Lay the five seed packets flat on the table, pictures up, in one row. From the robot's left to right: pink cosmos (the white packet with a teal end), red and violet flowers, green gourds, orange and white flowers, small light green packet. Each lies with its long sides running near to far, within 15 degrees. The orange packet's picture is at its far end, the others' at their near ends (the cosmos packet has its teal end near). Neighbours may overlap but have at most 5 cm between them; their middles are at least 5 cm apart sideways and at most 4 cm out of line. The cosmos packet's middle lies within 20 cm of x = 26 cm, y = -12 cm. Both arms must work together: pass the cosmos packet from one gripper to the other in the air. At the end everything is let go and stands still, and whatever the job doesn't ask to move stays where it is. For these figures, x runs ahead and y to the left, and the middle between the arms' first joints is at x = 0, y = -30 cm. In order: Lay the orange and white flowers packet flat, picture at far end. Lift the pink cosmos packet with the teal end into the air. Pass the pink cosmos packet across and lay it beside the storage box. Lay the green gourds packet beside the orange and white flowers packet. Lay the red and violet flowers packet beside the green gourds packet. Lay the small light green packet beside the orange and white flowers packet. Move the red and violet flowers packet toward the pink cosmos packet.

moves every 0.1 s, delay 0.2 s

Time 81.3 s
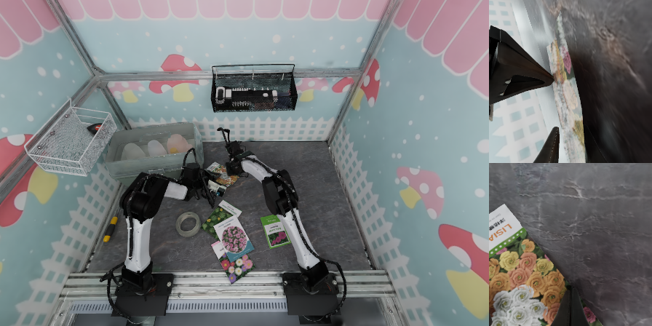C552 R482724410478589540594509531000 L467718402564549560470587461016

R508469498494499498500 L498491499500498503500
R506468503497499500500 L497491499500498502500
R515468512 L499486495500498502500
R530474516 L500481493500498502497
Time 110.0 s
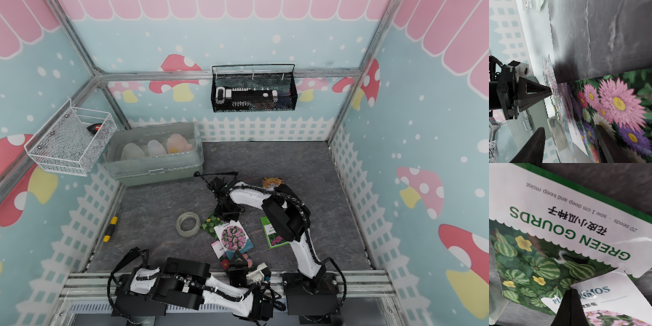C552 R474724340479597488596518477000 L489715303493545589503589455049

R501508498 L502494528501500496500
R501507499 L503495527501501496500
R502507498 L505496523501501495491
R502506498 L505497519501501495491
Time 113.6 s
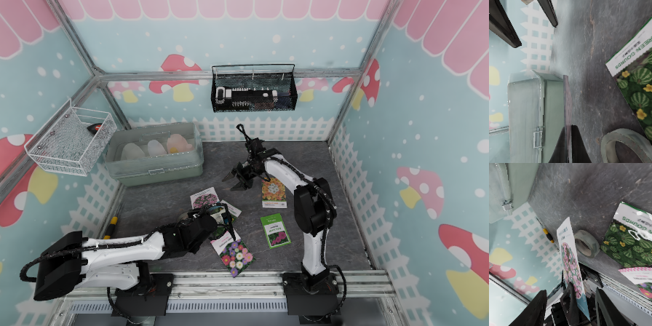C552 R477683365420558487558571459049 L458688344511544589524586455004

R494485511507497514500 L506479518509504487497
R494483509507497514500 L507479515509504488497
R495483506506498514500 L505481514509504488497
R496485505506498514500 L503483514508503489497
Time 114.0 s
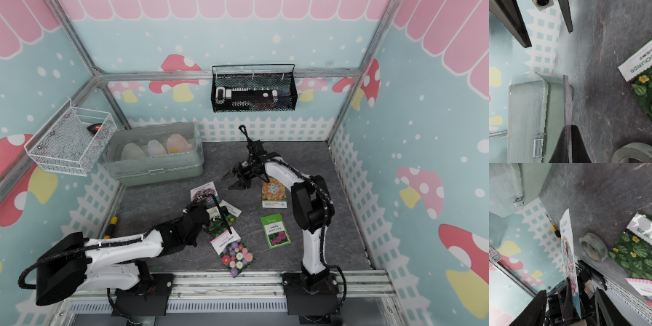C552 R475684368414549487550578462049 L457688350514540591527587458004

R496485506506498513500 L502484514508502490497
R496483507506498513500 L503483514508502490497
R496482508507498513500 L502484514508502490497
R497484507506498513500 L502486513508502491497
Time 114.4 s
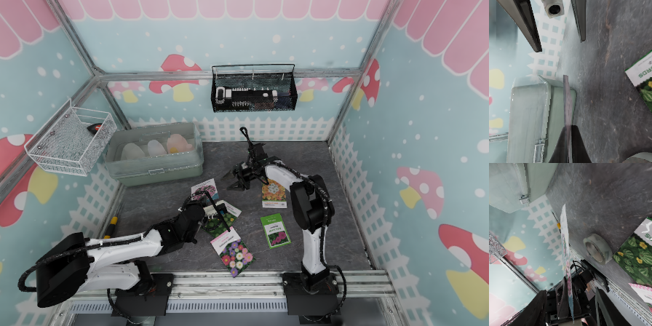C552 R474685368410542487544582464049 L456687353517537591529587459004

R498484506505498510500 L503486509507502491497
R499482505505498508500 L504485507507501491497
R500481504504498507500 L504485506506501492497
R500481503504498506500 L503486505506500492497
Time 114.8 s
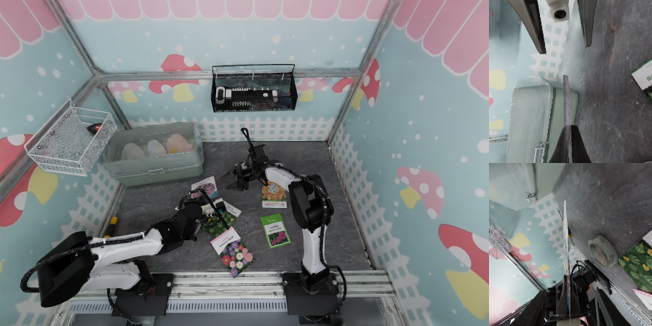C552 R473686369408537488539585465049 L456687355519535592530587461004

R501482502504498506500 L503487505505500493497
R501484502504499504500 L502487505505500493497
R500486502503499503500 L502488505505500493497
R499488501503499502500 L502490504504500494497
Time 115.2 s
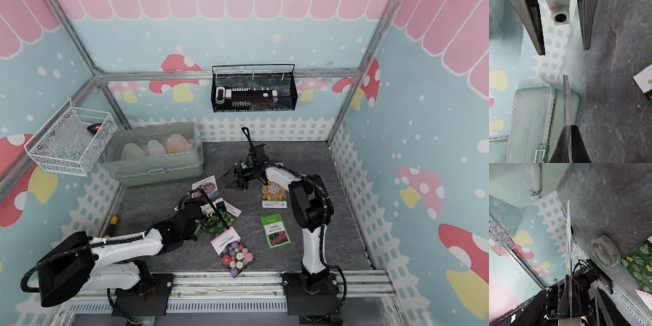C552 R473684370407534487536587467049 L456686355520533592531587462004

R499489501503499502500 L502491502503500496497
R499490501503500501500 L502494501502500497497
R500492501 L501496501
R500494500 L501498500
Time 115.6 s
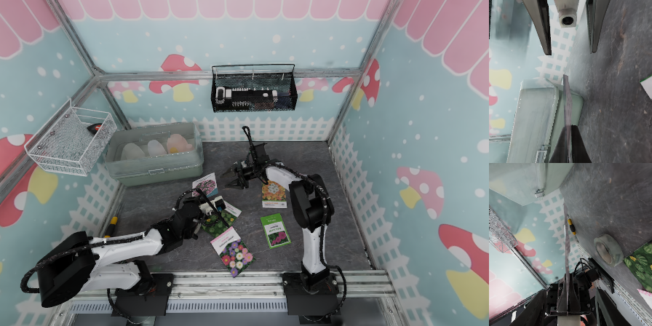C552 R473683370406532487535588467049 L456684356521530593535587465004

R500494500
R500495500
R500498501
hold
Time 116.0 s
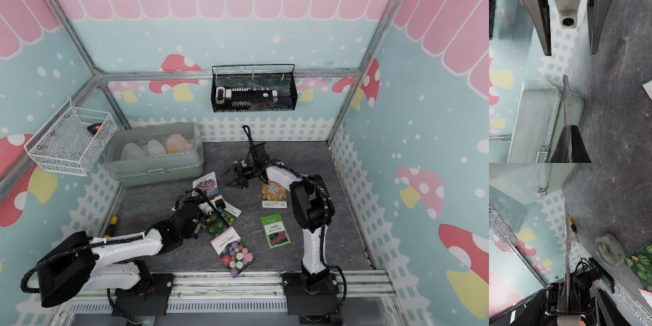C552 R473681370406532487534588469049 L456684356521528594536587466004

R500502501
R500503501
R500503501
R500503501
R500502501
R500502500
R500502500
R500502500
R489505496500501499500
R478507492501503498500
